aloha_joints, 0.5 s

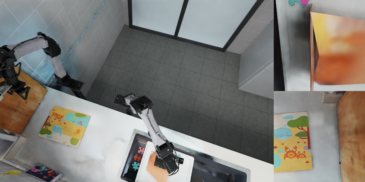R joints -14 77 99 -84 -6 -11, 275 -295 500, 47 1 -88, -1 -100 -2, 92. L joints 48 122 104 -66 -5 -43, 280 586 272, 0 14 -99, 100 2 0, 92. Camera 392 458 1323, -41 -15 -90, -34 94 0
[0.838, 2.129, 1.813, -1.144, -0.082, -0.755, 1.00, -0.240, 1.336, 1.719, -1.471, -0.107, -0.197, 1.00]

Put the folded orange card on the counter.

[0.856, 2.140, 1.726, -1.055, -0.080, -0.747, 0.35, -0.240, 1.336, 1.719, -1.471, -0.107, -0.197, 1.00]
